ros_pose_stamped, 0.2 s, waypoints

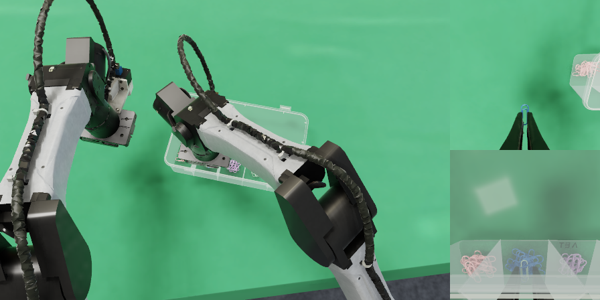R 387 27 28, 16 -6 -99, -32 -95 1, 15. L 418 202 108, 14 -6 -99, -33 -94 1, 7. Camera 63 33 797, 40 -5 -91, -12 -99 0
right_pose: {position: {x: 0.3875, y: 0.0266, z: 0.0279}, orientation: {x: 0.983, y: -0.161, z: 0.083, w: 0.018}}
right_gripper: {position: 0.0153}
left_pose: {position: {x: 0.4175, y: 0.2015, z: 0.1082}, orientation: {x: 0.983, y: -0.165, z: 0.073, w: 0.017}}
left_gripper: {position: 0.0070}

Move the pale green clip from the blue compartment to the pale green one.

right_pose: {position: {x: 0.3864, y: 0.0267, z: 0.0255}, orientation: {x: 0.984, y: -0.158, z: 0.082, w: 0.017}}
right_gripper: {position: 0.0126}
left_pose: {position: {x: 0.4177, y: 0.2020, z: 0.1076}, orientation: {x: 0.984, y: -0.164, z: 0.074, w: 0.016}}
left_gripper: {position: 0.0000}
